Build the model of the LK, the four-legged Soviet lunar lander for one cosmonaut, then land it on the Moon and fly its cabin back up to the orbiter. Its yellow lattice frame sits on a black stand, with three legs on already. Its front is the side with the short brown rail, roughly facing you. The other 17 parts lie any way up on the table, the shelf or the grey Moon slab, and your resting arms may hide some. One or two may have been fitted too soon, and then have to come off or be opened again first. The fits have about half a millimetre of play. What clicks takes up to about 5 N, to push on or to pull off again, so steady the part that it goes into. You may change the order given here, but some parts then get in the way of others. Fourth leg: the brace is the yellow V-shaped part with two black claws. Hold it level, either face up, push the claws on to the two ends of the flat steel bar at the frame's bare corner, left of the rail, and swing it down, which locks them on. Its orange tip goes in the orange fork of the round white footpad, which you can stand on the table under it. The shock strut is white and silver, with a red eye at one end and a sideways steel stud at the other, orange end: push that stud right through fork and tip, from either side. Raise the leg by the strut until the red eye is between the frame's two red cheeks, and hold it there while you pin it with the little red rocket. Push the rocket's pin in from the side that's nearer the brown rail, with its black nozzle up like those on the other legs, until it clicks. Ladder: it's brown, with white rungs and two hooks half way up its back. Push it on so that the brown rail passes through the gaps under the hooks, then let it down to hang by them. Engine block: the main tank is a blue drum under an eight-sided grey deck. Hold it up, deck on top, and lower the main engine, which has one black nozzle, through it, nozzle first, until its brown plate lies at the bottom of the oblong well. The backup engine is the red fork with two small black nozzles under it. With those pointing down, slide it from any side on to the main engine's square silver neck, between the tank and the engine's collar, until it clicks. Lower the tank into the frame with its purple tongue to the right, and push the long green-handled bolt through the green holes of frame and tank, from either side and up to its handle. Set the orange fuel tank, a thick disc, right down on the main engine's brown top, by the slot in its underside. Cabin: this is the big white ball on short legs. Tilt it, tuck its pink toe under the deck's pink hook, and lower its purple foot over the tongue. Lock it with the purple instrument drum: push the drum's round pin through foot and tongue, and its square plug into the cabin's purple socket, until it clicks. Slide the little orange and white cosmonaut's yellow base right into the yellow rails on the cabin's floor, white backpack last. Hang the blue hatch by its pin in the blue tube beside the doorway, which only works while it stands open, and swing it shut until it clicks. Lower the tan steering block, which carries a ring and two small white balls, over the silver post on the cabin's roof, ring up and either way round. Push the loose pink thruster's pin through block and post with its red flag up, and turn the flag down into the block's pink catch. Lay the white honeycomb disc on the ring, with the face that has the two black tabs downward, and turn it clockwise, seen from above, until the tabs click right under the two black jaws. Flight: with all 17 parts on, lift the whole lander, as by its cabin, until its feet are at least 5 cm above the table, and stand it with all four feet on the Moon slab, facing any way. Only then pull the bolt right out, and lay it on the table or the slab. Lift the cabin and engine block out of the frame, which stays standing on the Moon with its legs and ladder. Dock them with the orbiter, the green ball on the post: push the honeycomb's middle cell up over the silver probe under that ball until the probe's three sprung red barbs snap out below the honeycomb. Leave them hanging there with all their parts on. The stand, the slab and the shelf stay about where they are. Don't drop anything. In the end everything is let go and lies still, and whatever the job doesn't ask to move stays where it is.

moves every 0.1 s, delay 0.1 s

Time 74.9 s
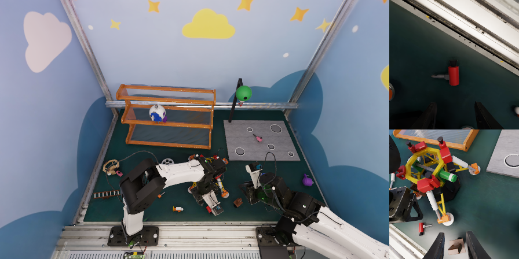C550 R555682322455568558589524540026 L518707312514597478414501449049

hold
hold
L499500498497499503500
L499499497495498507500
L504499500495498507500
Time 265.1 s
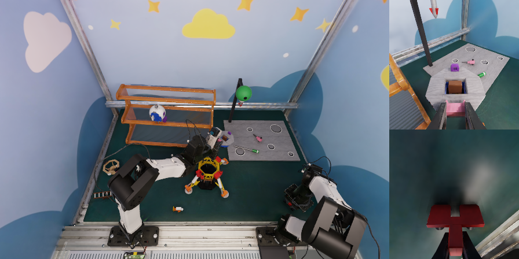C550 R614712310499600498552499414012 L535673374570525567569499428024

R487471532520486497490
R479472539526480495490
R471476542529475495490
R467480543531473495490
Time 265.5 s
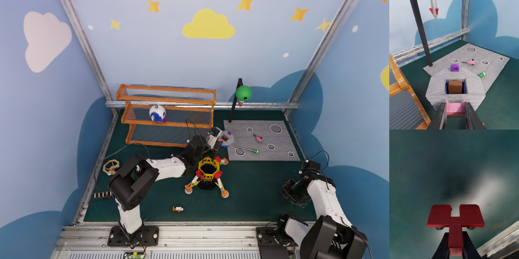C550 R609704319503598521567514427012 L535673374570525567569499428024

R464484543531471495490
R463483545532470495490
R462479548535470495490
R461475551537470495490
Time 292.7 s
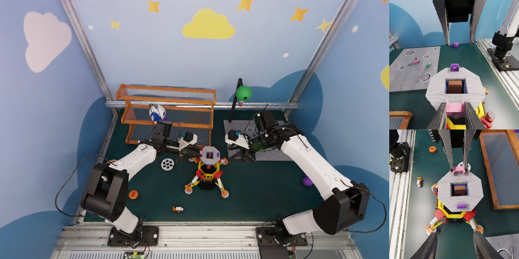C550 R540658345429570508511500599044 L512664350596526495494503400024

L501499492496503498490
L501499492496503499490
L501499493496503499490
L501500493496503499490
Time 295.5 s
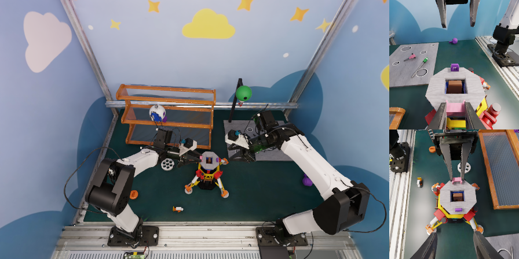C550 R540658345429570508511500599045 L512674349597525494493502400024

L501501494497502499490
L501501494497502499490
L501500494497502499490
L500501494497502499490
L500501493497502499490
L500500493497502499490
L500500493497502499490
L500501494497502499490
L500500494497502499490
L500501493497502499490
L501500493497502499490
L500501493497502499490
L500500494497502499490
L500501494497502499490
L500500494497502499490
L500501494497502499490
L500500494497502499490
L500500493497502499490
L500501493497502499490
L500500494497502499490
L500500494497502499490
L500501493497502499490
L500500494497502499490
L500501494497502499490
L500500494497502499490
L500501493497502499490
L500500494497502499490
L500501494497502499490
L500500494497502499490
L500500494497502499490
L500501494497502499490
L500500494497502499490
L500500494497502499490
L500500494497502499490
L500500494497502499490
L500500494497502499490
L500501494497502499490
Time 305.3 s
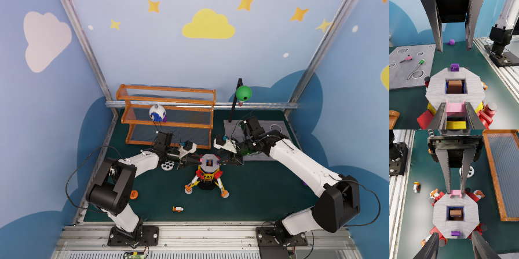C550 R529667346428569507510500600040 L512675347597523491491502400024

R496514504500502499500 L500506502
R497515502 L500506502
R497515502 L500506502
R497513502 L500506502
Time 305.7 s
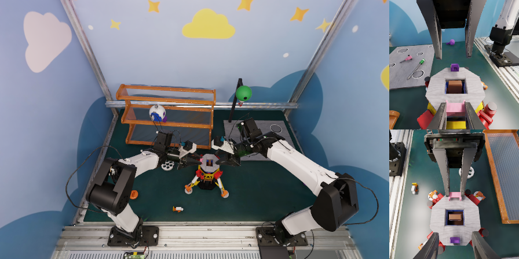C550 R527669346428569507510500600040 L512676347597523491491502400024

R499510502 L500505501
R501509503 L500502501
R502508503500502497500
R502508502500502497500
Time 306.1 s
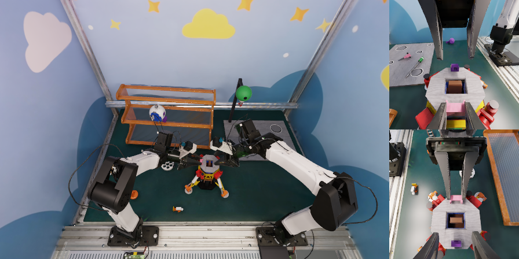C550 R527670346427568507510500600040 L513677347597523491491500400024

R502508502499501497500
R503507502
R503506502
R503504502
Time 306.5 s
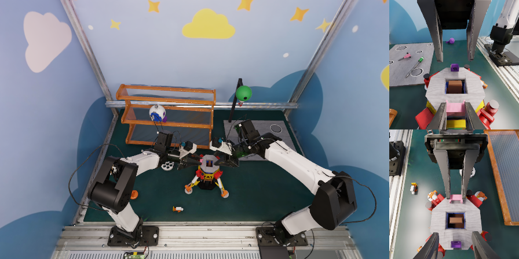C550 R526671346428569506510501600040 L513677347597523491491500400024

R503503502
R503503502
R503503502
R503503502
R503503502
R503503502
R502503502
R501502501
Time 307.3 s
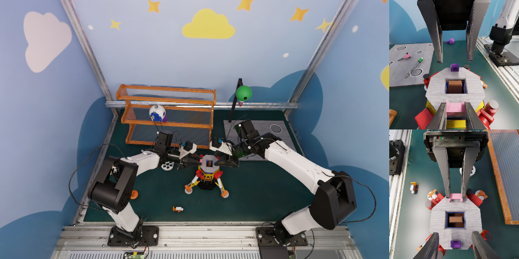C550 R527671346429570507510501599040 L513677347597523491490500400024

hold
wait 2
R498502501501501500500
R495504502
R493507502
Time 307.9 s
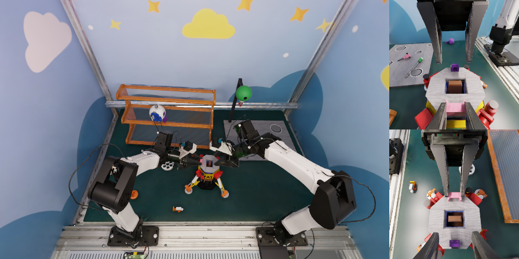C550 R527672347430571508511500599040 L513677347597523491490500400024

R491509501
R491511501
R492511501
R494509501
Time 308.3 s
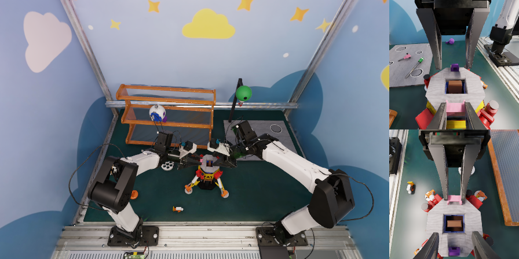C550 R525674347430571508510499599040 L513677347597523491490500400024

R494508500
R494509499
R494509499
R496508499
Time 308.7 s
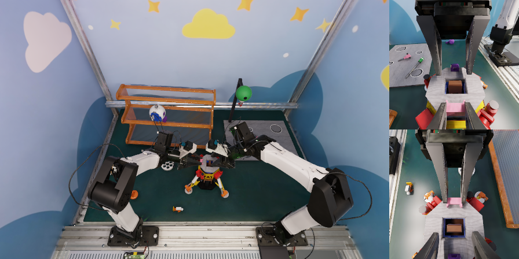C550 R523675347430571508510499599040 L513677347597523491490500400024

R497505500
R498504500
R498503499
R499504499
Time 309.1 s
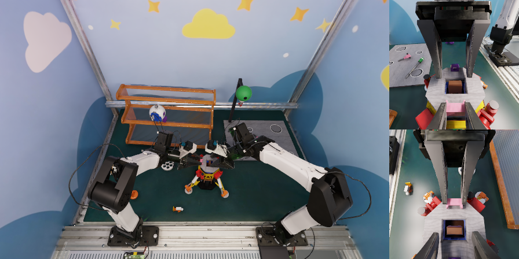C550 R523676347430571508511499599040 L513677348597523491490500400024

R499504499
R499504499
R499504499
R499504499
R499503499
R498501499
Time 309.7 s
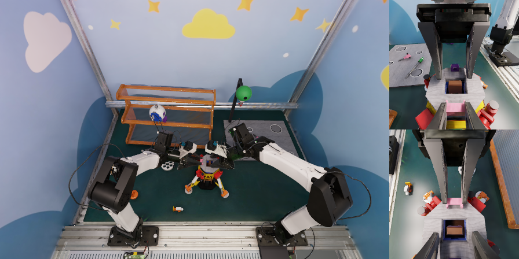C550 R523677347430571508511500599040 L513677348597523491490500400024

hold
hold
hold
hold
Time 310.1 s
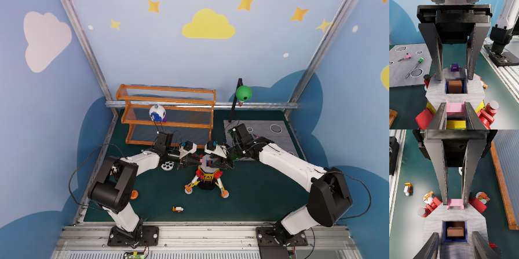C550 R522676347429570508511500599040 L513677348597523491490500400024

R498502501
R496504502
R494506501
R494507500
R496504500
R498502501
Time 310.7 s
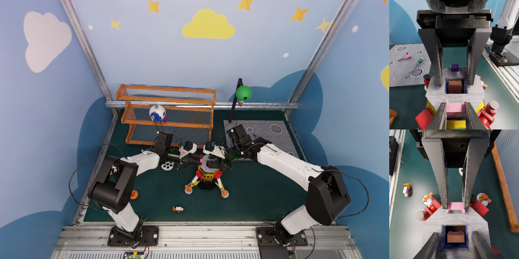C550 R521678347429570508511499599040 L513677348597523491490500400024

R500502501
R500502500
R500502500
R500502500
R500502500
R501502500
R501502500
R501502500
R500502500
R501502500
R501502500
R501502500
R501502500
R501502500
R501502500
R501502500
hold
R500502500
R500502500
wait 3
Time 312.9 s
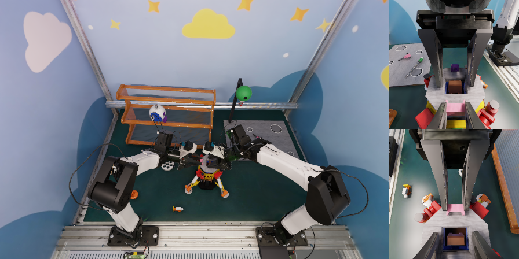C550 R520678347429570508511499599040 L513677348597523491491500400024

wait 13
R501502500499500500488
R501503500500500500488
R501503501500500500494
R502504501 L500499498
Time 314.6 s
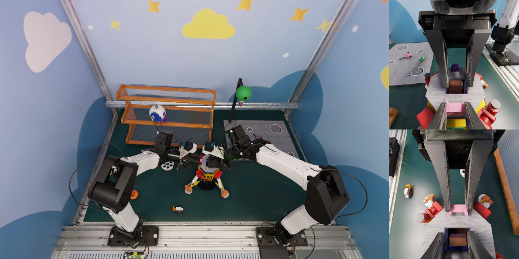C550 R520678346429570507510501599029 L512678348597524492491500400024

R502504501 L500499498
R502504501 L500498498
R502503501 L500498499
R503503501 L501498499
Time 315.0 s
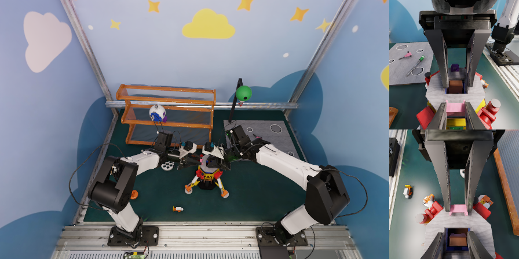C550 R520679346428569507510500599029 L512678348597524492492500400024

R503503501 L501498499
R503502501 L501498499
R502503501 L501498499
R502503500 L501498499
R502502500 L501498499
R502502501 L501498499
R503502501 L501498499
R502502501 L501498499
R502502501 L500498499
R502503500 L500498499
R502502501 L500498499
R502502501500500499479 L500498499
R503503501500500499479 L501498499
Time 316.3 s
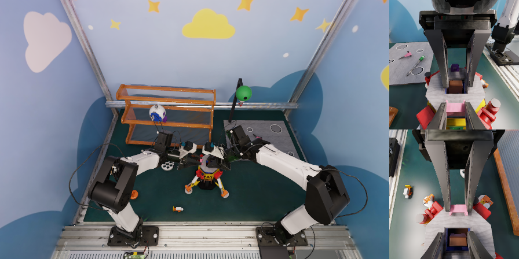C550 R520679347429569508511499599021 L512678348597523491491500400024

R503503499499500499488
R502503499499500499488
R502503499499500499488
R502503499
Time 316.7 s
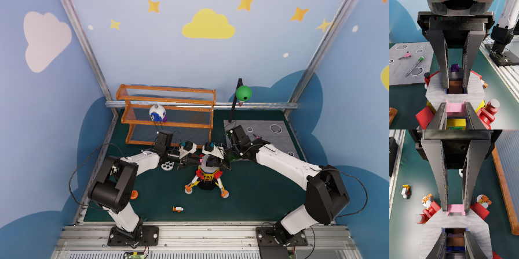C550 R520679347428569508511499599021 L512678348597523491491499400024

R503503499
R503503499
R503503499
R502503499
R502503499
R502503499
R503503499
R503503499
R503503499
R502503499
R502503499
R502503499
R503503499 L500499500500500500519
R503503499 L500499500500500500519
R502502499 L499502501499499501515
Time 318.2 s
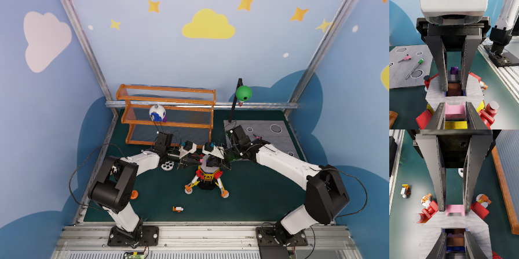C550 R520681347430571507511501599021 L514674347598518487486504401041

R501493499 L496513504495495506500
R501490499 L495520505493493509500
R501490499 L495523506492491510500
R501490499 L494524506492491511500
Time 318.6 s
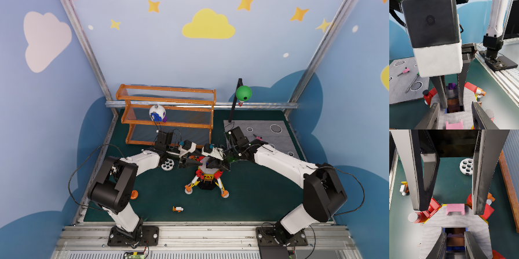C550 R520682347430571507511501599021 L514671346598515484483508402041

R500489499 L494526505491491511500
R500490499 L490526504491492511500
R501490499 L487525503490492512500
R500490499 L481523503490492512500
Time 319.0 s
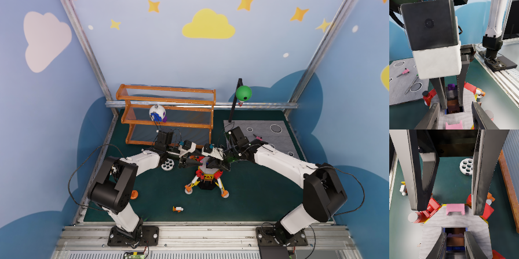C550 R520682347430571507511501599021 L514671345598514483482508402041

R500490499 L476520502490492512500
R500490499 L470516505490491512500
R500490499 L467515504490492512500
R500490499 L468515504490492512500
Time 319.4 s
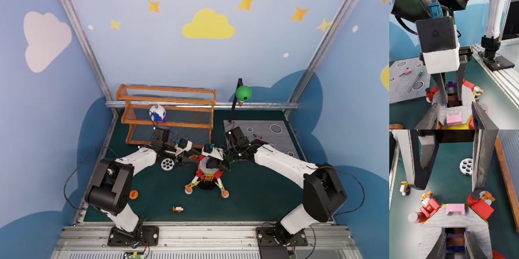C550 R520682347430571507511501599021 L508667347598514485484509402041

R500490499 L470516502489493512500
R500490499 L476520499488493512500
R500490499 L480523497488494512500
R500491500 L485528495487495512500
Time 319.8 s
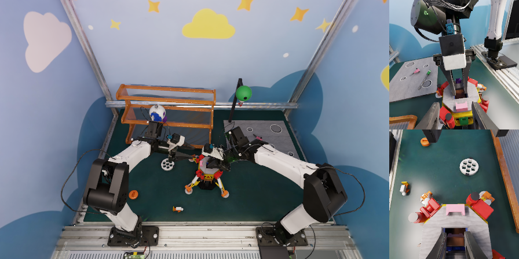C550 R520681347430571507511501599021 L502663350598514488486512402041

R500493500 L488529496486495512500
R499495501 L490530496486495512500
R499496501 L491531497486495513500
R499497501 L491531498486494513500
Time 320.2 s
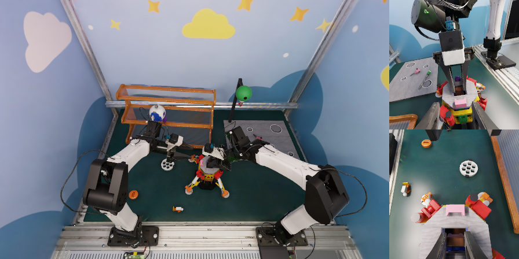C550 R520680346430571508511500599021 L502663349598514488486513402041

R499497501 L491531498486494513500
R499497501 L491531498486494513500
R499497501 L491531498486494513500
R499497501 L491531498486494513500
R499497501 L491531498486494513500
R499497501 L491531498486494512500
R499497501 L491531498486494513500
R499497501 L492531498487495512500
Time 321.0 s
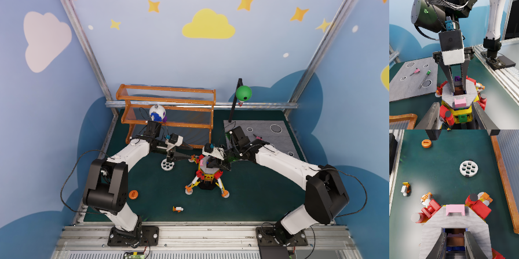C550 R520680346430571508510500599021 L501662349598514488486512402041

R500498501 L493531497487495512500
L493530498487495512500
L493529498487495512500
L493529498487495512500
L493529498487495512500
L493529498488495512500
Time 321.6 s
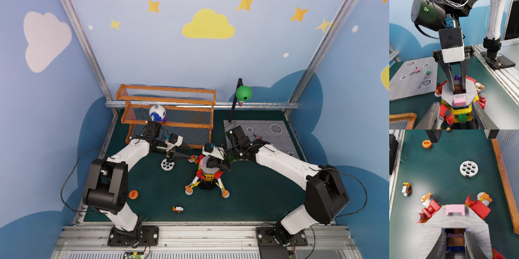C550 R520680346429571507510500599021 L501663349598514488486511402041

L493529498488495512500
L493527498489495512500
L494525497490496511500
L494524497490496511500
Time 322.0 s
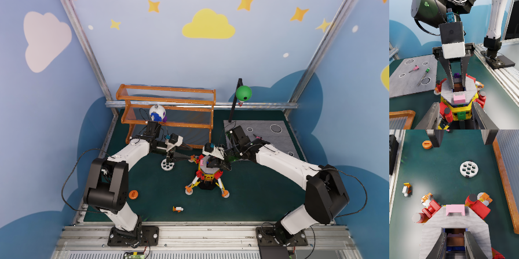C550 R520680346429570507510500599021 L501664349598515488487509401041

L494524497490496510500
L494524498490496510500
L494523498490496510500
L494523498490496510500
L495523497490496510500
L495523497491496510500
L495522497491496510500
L495523497491496510500
L495523497491496510500
L495523497491496510500
L495523497490496510500
L500500500500500500500
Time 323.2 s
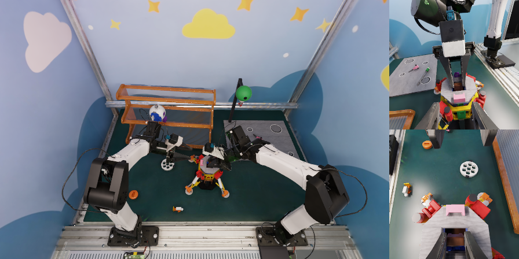C550 R520680346429570507510500599021 L501665350598516489487509401041

L500500500
hold
L499504499497499502500
L499505499497499503500
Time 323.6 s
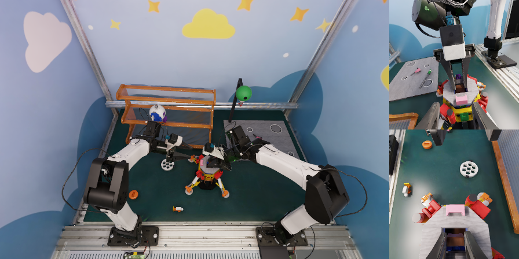C550 R520680346429570507510500599021 L501663350598513488486514402041

L499503500498499502500
L500501500499500501500
hold
L499503500497499502500
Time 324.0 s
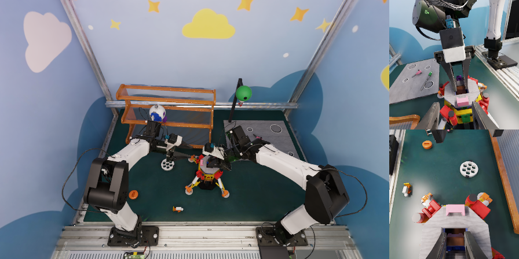C550 R520680346429570507510500599021 L501662350599512488486516402041

L499504500497499503500
L499505500497499503500
L499506499496499503500
L499507499495498504500
